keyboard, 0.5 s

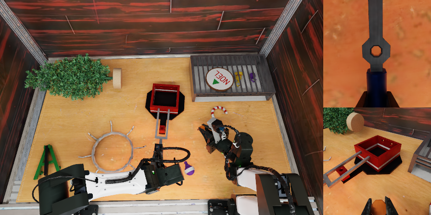R 151 814 322, -62 26 74, 77 1 64, 16. L -29 899 174, 6 92 39, 99 -2 -10, 20. Camera 924, -1 89 46, 100 2 0

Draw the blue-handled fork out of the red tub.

R> x16 L> s4 x20
